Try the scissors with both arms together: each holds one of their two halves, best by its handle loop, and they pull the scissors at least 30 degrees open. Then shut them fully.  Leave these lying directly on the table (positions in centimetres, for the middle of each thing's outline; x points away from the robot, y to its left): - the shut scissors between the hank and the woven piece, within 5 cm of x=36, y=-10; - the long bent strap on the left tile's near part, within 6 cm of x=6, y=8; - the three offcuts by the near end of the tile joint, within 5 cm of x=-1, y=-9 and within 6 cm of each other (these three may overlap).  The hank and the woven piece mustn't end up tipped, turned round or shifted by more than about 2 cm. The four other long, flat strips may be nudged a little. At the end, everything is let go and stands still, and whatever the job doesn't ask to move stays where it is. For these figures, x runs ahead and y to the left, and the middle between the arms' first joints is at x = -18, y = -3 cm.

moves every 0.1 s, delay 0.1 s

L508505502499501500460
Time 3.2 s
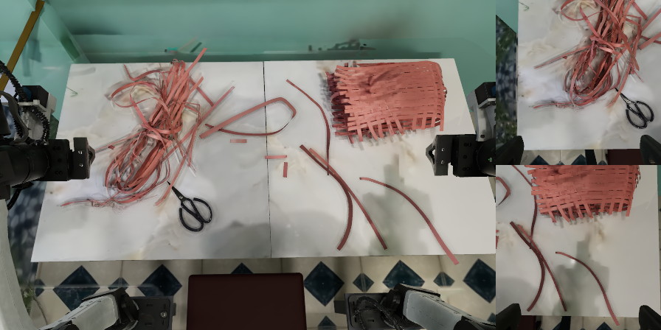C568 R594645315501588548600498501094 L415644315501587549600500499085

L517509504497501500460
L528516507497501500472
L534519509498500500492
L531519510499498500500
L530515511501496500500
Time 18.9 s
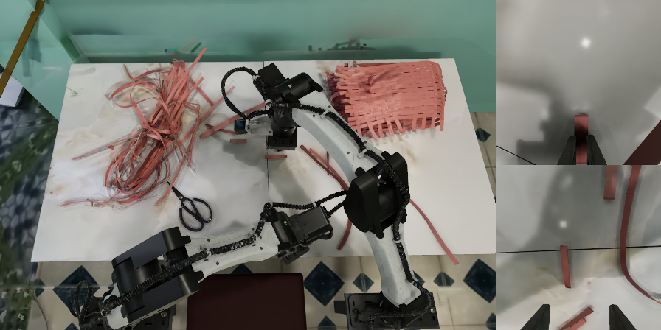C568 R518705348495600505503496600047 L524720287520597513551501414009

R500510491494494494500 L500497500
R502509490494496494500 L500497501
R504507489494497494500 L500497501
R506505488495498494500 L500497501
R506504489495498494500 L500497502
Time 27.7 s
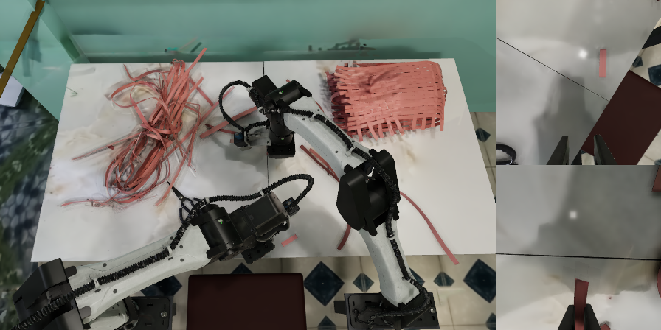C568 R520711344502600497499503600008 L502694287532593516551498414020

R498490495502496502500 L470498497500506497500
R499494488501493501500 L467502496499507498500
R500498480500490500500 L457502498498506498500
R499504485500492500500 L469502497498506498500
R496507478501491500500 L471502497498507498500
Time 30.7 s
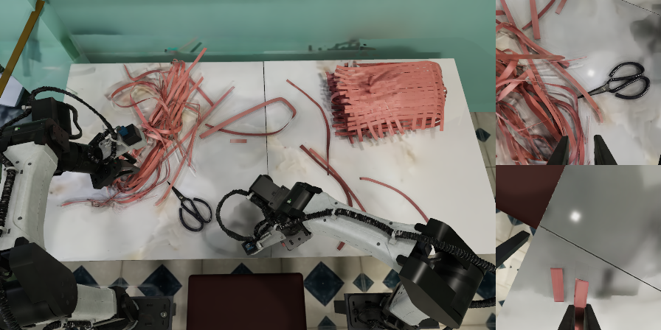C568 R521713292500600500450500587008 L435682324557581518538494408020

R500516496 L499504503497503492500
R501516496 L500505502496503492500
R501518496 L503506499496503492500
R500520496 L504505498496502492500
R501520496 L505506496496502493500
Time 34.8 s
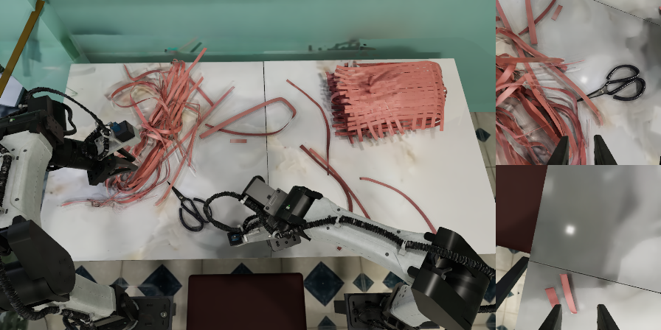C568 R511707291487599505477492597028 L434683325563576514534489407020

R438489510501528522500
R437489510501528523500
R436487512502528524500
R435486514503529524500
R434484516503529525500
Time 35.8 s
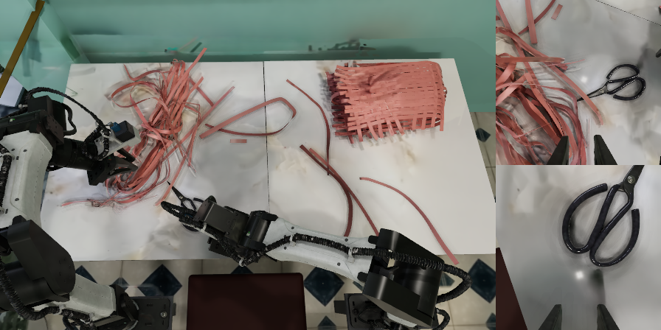C568 R476711293461589524537491592028 L434683325563577514534489407020

R450478518504523521500
R462478516504517518500
R466478515504515517500
R468479514504513515500
R468480513503512515500
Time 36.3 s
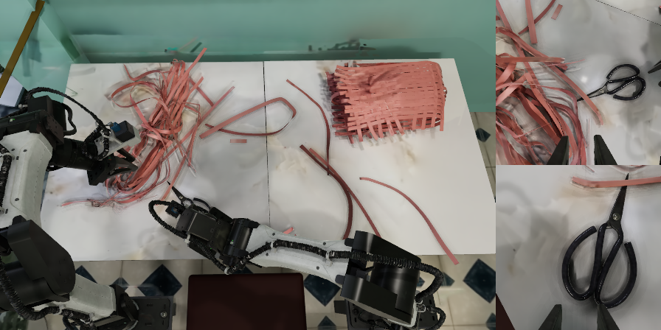C568 R468710295458584534554493584028 L434683325563577514534489407020

R469480511503511514500
R471480511503510514500
R471480511504510513500
R471481511504509513500
R472481510504509513500
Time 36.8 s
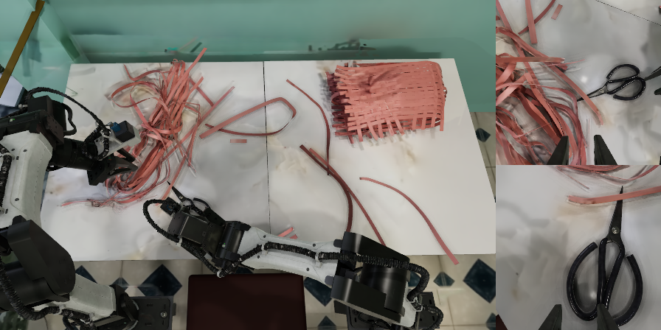C568 R463710296457582538561495579028 L434683325563577514534489407020

R476481510503507512500
R479480510503506511500
R480479510503505511500
R481480509503504510500
R481480509503504510500
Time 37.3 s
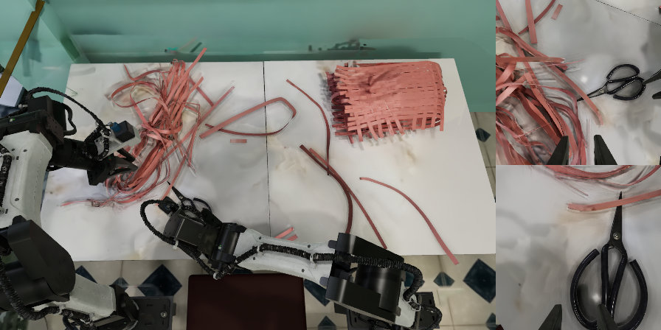C568 R462710296456581539563497577028 L434683325563577514534489407020

R481480509503504510500
R484483508503503509500
R490489505502502506500
R495496502
R498499501
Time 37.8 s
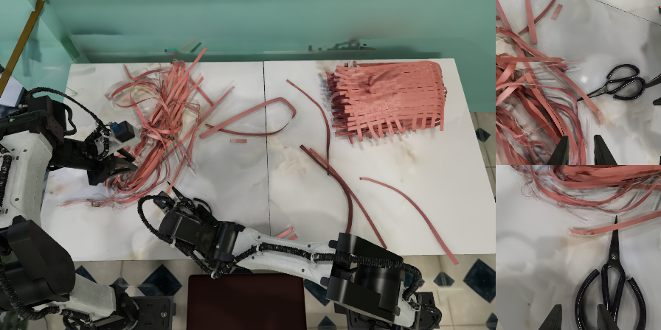C568 R457706299451576543566500575028 L434683325563577514534489407020

hold
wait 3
R502508498
R503516497
R504521497
R508526496500501498500
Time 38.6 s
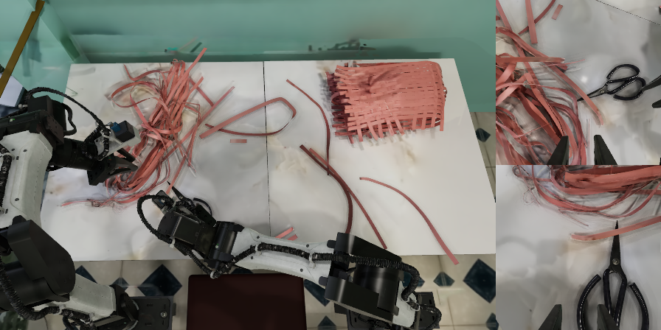C568 R456706299449574544566501575028 L434683325563577514534489407020

R510525496500501497500
R509520497
R508514498
R508511499
R508511498
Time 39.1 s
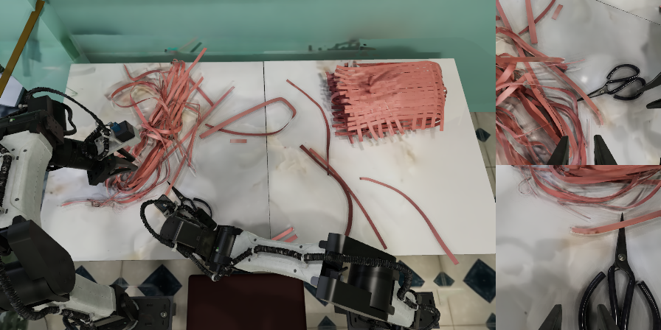C568 R456710299450574545566500575028 L434683325563577514534489407020

R509511498499501497500
R510512498499501497500
R508510498
R505512498
R502511499
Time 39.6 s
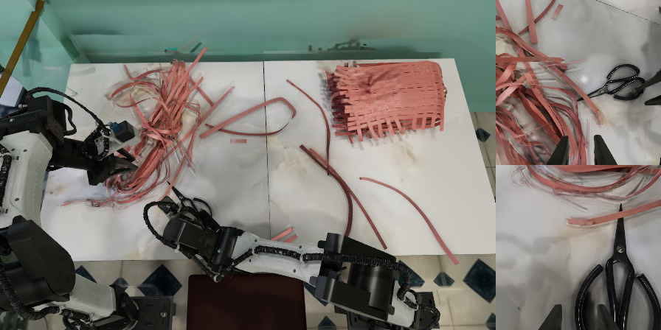C568 R458713298452575545567499574028 L434683325563577514534489407020

R501512500
R500511500
R499509500
R499507500
R499507500
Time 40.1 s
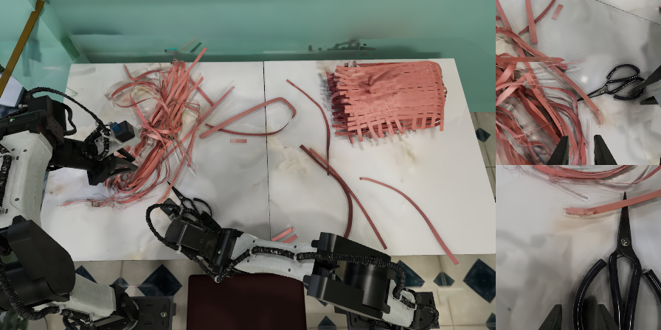C568 R458717298452576544567499574028 L434683325563577514534489407020

R499507500
R499506500
R500505500
R500503500
R500502500
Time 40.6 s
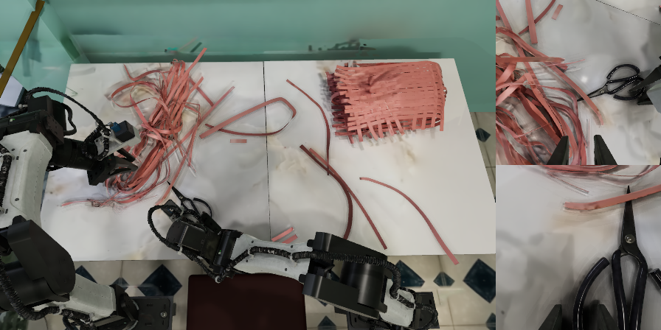C568 R458719298452575545567499574028 L434683325563577514534489407020

hold
R500502500
R500502500
hold
R501502500
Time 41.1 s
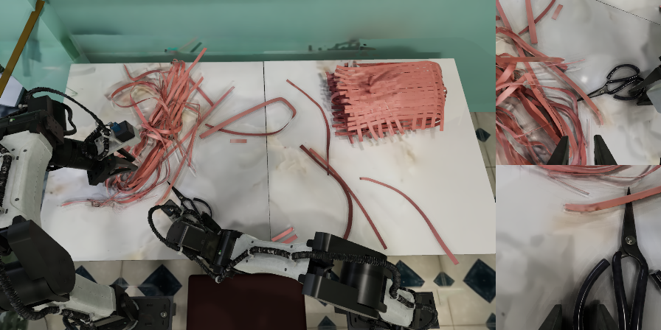C568 R458719298451575545567499574028 L434683325563577514534489407020

R501502500
R501502500
R501502499
R501502500
R501502500
R501502499
R501502500
R501502500
hold
R501502499
hold
R501502500
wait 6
R501502500500500499471
R501501500500500499471
R502501500500500499489
R502501500499500499492
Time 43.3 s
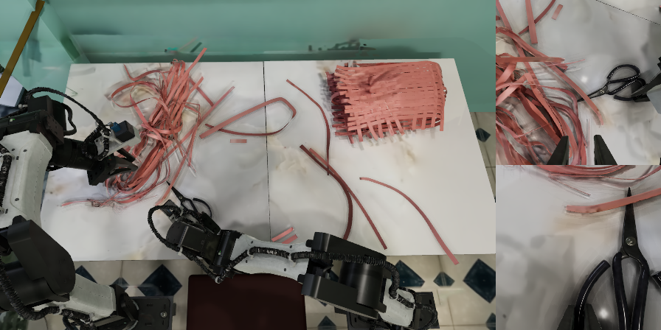C568 R458719298451575545567500574009 L434683325563577514534489407020

R502501500499500499492
R502501500499500499492
R505493498498500497492
R507485496497500496492
R511483493497499497492
R516483491497499498492
R521483489
R524483487
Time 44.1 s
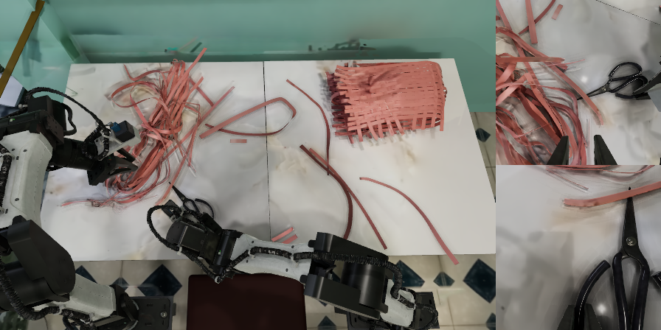C568 R462719297455578544567498574009 L434683325563577514534489407020

R523480485
R521477484
R512466487499500503492
R504455491499500504492
R497456495500500506492
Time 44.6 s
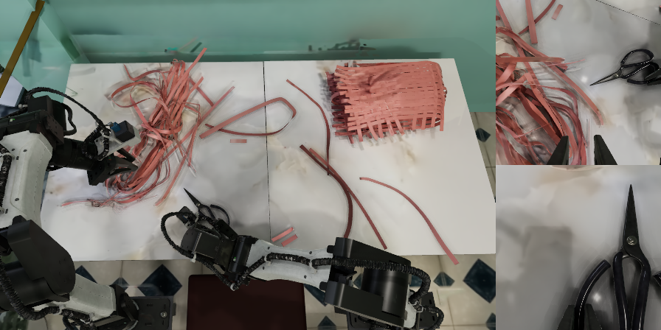C568 R470719292459581542567495574009 L434683325563577514534489407020

R493458498500500508492
R487459499501500510492
R485460500501500511492
R485460500501500511492
R485460500501500511492
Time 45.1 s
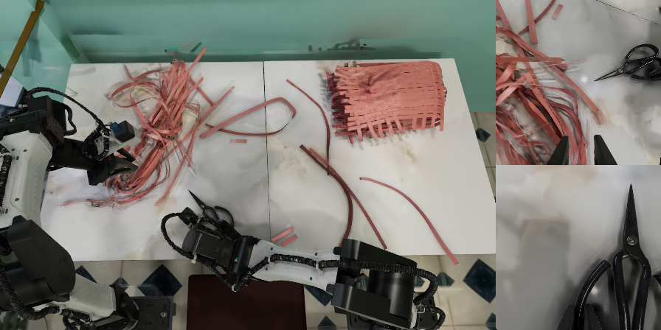C568 R473718292462583541567494574009 L434683325563577514534489407020

R490460504503493511492 L510501501500506499510
R497463509506486510492 L520502502501512499510
R510474515507482507492 L533504504501516498506
R523490519508481503492 L542502506503518498500
R526498521507482501492 L543499507504516498500
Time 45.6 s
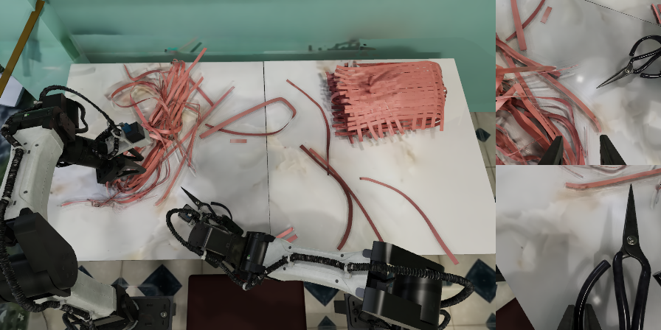C568 R475708293452579538558497581009 L442686325564576504523486404030

R525497520508481502492 L543498509505515497500
R522492519508480504492 L543499512505514496500
R523490520509480505492 L545500513505513496500
R514490514508483505492 L533498511504509496500
R514492513508483505492 L534497511504509496500
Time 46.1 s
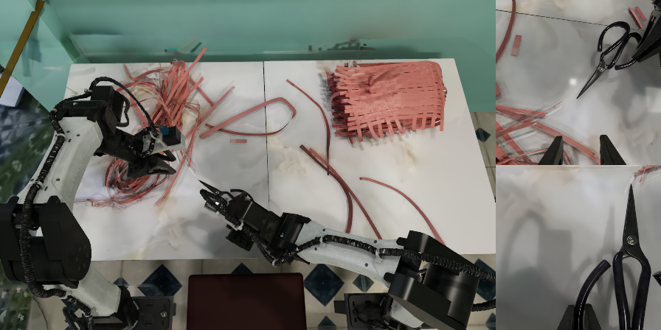C568 R489709301449579533545492589009 L459688325565576493503487401030

R517493514508482505492 L537496512504509496500
R524495517508480504492 L544498513504511496500
R517493515507484505492 L536498510503509496500
R515493513508483505492 L535498510503508495500
R518494511508481505492 L537498510503508495500
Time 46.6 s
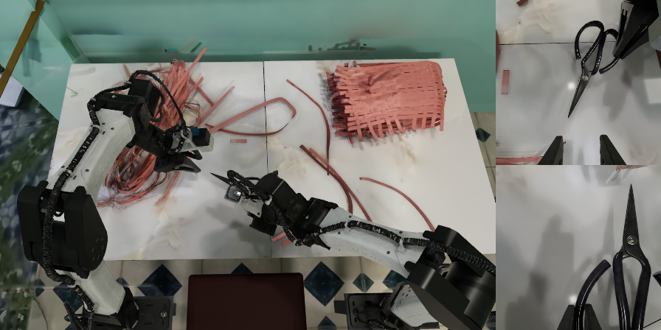C568 R499708307445578528533489594009 L472689327565575485490489401030

R525496513508480504492 L545499512503510495500
R519495512507484504492 L538497508502509495500
R508496503506487503492 L538498507502509495500
R499498494504489503492 L538498506502509495500
R498499492503491503492 L542499506502511496500
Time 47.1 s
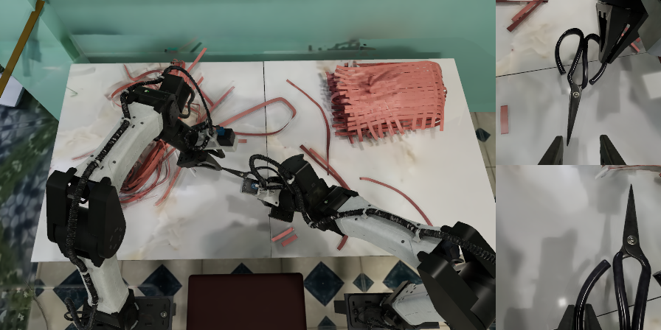C568 R506707312440576525521485596009 L487691330564574479477492403030

R499499494502493502492 L537500502501509496500
R499500495502494502492 L531500499500506497500
R499499497502496502492 L525499497499502497500
R499499498501498502492 L524498499500500497500
R498497501 L524498501500500497500
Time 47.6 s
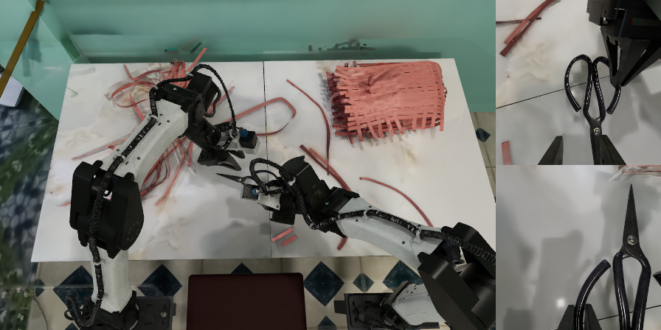C568 R506708309439576522516485598009 L497693328563574475470493405030

R497496503 L522499501500500497500
R497497503 L519500502500500497500
R498498503 L517499503501500497500
R499499502 L516499503501500497500
L516499503501500497500
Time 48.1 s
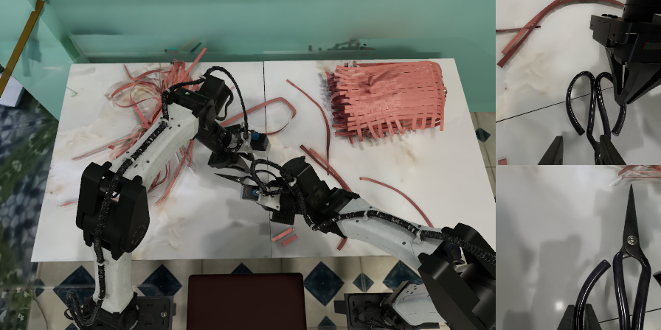C568 R505707310437575523516484597009 L502693327563573475471492405030

L516499502501500497500
L513499503500500497500
L510499503500501497500
L508499503
L507498503501501497500
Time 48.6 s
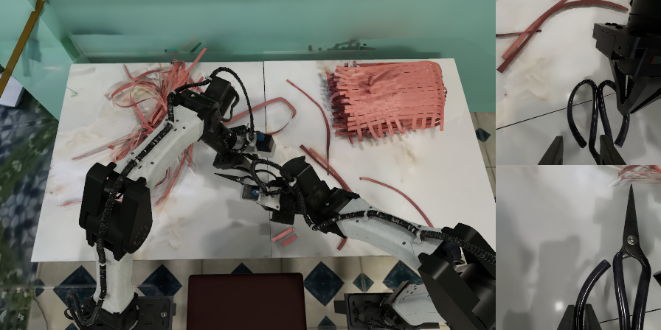C568 R505707310437574523516483597009 L504694327563573474471492405030

L507496503501501497500
L507495503501501497500
L507496503501501497500
L505497501
L503499499
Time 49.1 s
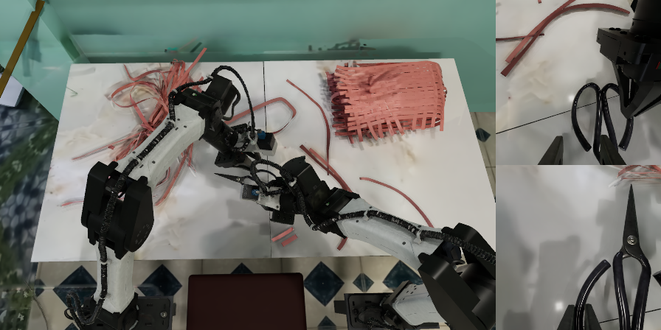C568 R505707310437574523516483597009 L505693328564572475470493405030

hold
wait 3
L503507500
L505513499
L506516497
L505519495
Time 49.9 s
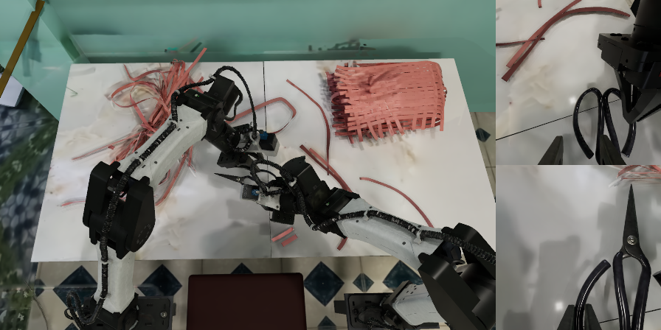C568 R505707310437574523516483597009 L508695328565571475469495405030

L503518495498500501500
L501515496
L499511497
L498509496
L497508496498500502500
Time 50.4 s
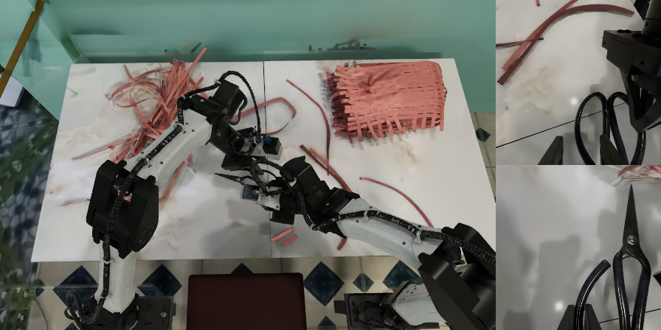C568 R505707310437574523516483597009 L509697327565571475469495405030

L497508495497500502500
L497507496498500502500
L498505497
L502507499
L506509500
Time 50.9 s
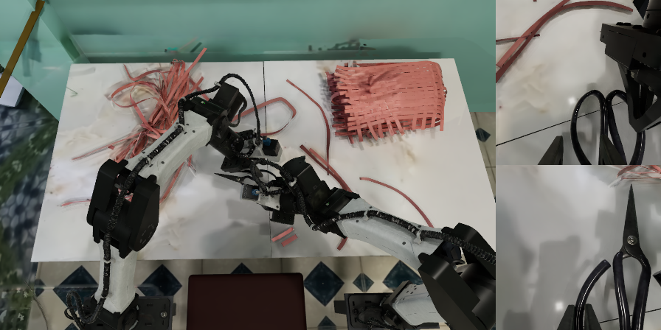C568 R505707310437574523516484597009 L508699326565572474469493405030

L507509501
L507510501
L505508503
L505507504
L505507504
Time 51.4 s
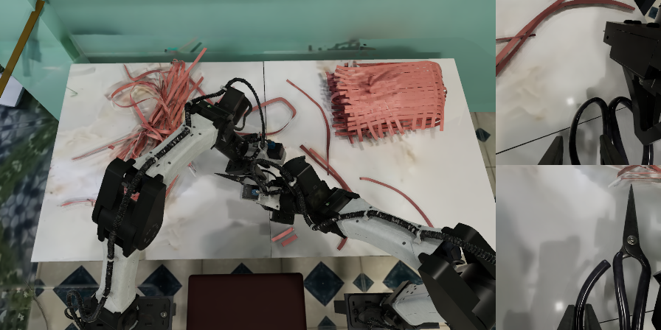C568 R505707310437574523516483597009 L511703326564571473469492405030

L505507503
L504505503
L503504503
L501503503501499501495
L500503503501499501495
